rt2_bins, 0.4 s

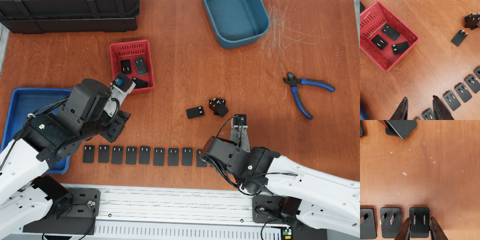R 142 -146 31, 35 -1 -94, -1 -100 1, 26. L 219 144 131, 46 -33 -82, -58 -82 0, 30. Camera 8 4 855, 26 -1 -96, 4 -100 2

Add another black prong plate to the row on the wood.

0 126 129 132 128 130 128 185 128 128 128 128 128 128 172
